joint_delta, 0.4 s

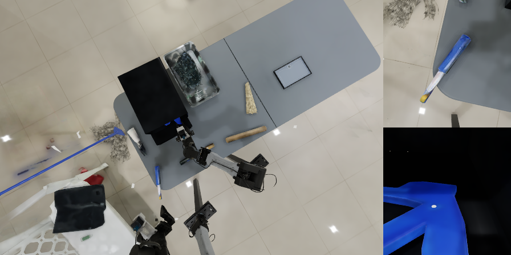R joints 30 119 68 40 46 5, 527 -65 169, 95 -27 -13, -27 -96 4, 27. L joints 13 77 99 -84 6 11, 277 278 319, 48 1 -88, 1 -100 0, 95. Camera 439 -65 960, 3 -4 -100, -66 -75 1

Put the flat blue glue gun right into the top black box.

R461554576505458482495
